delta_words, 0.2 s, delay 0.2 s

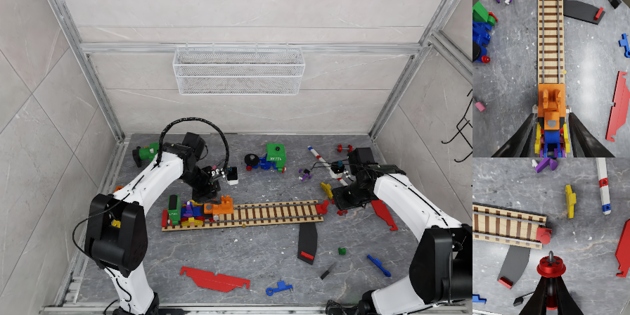R 345 765 443, -6 97 25, 97 0 24, 12. L -55 736 454, 50 87 3, 6 0 -100, 46. Camera 888, 1 77 64, 100 -1 0

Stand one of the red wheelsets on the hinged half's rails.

R left 59 down 4 away 21 cw 6 tipleft 9 close 12 L right 0 tipaway 0 open 1
